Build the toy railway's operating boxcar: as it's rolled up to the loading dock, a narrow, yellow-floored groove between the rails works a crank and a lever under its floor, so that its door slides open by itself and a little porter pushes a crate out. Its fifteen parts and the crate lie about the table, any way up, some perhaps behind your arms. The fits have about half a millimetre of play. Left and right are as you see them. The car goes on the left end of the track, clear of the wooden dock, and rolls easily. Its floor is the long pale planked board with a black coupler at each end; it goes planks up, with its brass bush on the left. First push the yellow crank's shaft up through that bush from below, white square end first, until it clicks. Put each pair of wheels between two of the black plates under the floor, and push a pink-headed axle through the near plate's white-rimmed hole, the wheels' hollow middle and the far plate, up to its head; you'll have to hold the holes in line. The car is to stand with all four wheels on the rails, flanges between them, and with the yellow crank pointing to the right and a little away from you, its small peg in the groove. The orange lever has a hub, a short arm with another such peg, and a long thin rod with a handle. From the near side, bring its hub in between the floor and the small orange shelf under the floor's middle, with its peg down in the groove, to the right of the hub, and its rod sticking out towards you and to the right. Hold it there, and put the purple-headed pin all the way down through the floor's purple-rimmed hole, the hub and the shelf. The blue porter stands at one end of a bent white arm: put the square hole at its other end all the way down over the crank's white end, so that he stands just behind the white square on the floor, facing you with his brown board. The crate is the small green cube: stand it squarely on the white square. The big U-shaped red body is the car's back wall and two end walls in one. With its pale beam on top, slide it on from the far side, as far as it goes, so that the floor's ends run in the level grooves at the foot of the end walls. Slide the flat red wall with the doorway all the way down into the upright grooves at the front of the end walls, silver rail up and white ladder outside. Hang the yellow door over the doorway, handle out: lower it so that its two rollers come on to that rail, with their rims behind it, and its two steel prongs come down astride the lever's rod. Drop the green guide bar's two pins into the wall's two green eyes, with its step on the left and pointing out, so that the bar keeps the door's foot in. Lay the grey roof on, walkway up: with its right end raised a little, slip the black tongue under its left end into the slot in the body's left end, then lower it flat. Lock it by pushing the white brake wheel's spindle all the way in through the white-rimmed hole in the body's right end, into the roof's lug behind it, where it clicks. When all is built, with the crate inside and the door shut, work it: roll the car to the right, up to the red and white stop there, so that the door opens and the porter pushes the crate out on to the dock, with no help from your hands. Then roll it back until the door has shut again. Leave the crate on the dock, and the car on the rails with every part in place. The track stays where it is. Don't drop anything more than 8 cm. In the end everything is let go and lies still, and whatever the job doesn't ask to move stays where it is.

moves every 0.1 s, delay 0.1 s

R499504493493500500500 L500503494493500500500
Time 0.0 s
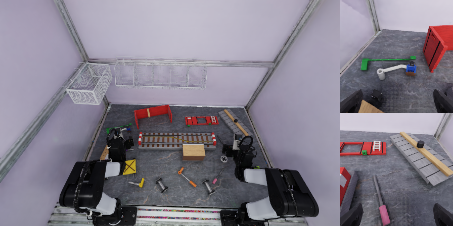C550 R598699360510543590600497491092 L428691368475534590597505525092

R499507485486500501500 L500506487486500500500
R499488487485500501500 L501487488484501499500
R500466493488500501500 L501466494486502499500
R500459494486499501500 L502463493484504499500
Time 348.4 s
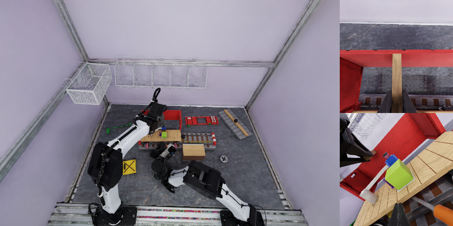C550 R487691358499501600569572500000 L482675388498571570600501501012

L502497493
L502499492
L501500494
L501500496
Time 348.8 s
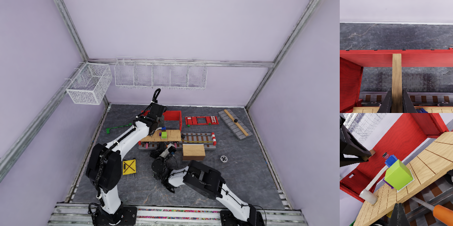C550 R487691358499501600569572500000 L482674386499571570600501501012

L500499498
hold
hold
L501499498
L501499498
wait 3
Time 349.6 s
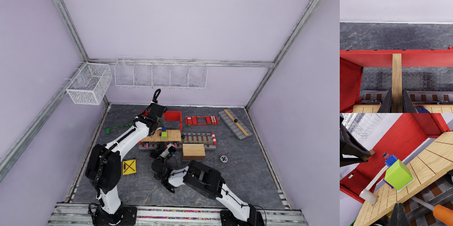C550 R487691358499501600569572500000 L482674386499571570600501501012

hold
hold
L500500498
L500499495
L500500494
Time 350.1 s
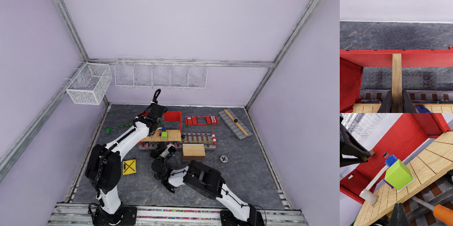C550 R487691358499501600569572500000 L482674385498572570600501501012

L500501493
L501501492
L501501492
L500501492
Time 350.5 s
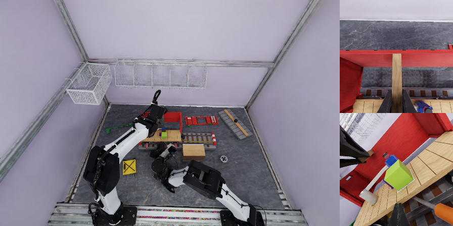C550 R487691358499501600569572500000 L482674383499572570600501501012

L500501492
L500501493
L500501493
L500501493
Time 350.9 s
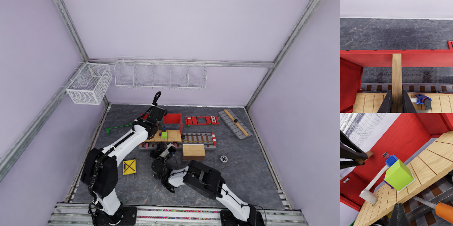C550 R487691358499501600569572500000 L482674380499572570600501501012

L500501493
L500500493
L500500492
L500501492
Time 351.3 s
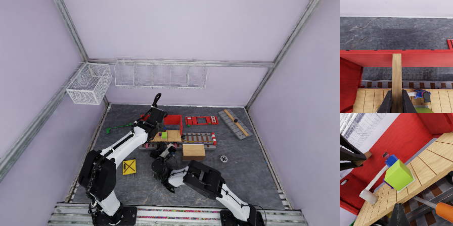C550 R487691358499501600569572500000 L482674378499572570600501501012

L500501491
L500501489
L500502488
L500503486
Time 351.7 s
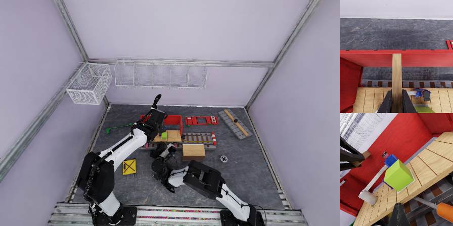C550 R487691358499501600569572500000 L482673377498570572600501501012

L500504485496500500490
L500500500500500500490
L500500500
hold
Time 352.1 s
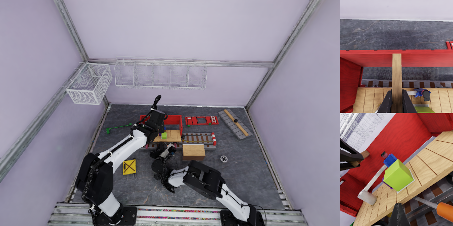C550 R487691358499501600569572500000 L482673376498569573600501502012

hold
L500502500498501500490
L500504501497501500490
L500504502496502500490
L501505504495502500490
L503505504495503500490
L503504504496504500490
L503504501497503499490
L503504499497503500490
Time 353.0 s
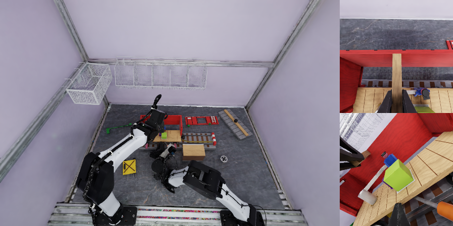C550 R487691358499501600569572500000 L482673376498570572600501501012

L503504499497503500490
L503504499497503500490
L502504500497503500490
L503504500497503500490
L503504499497503500490
L503504499497503500490
L502503500497503500490
L503503499497503500490
L503503499498502500490
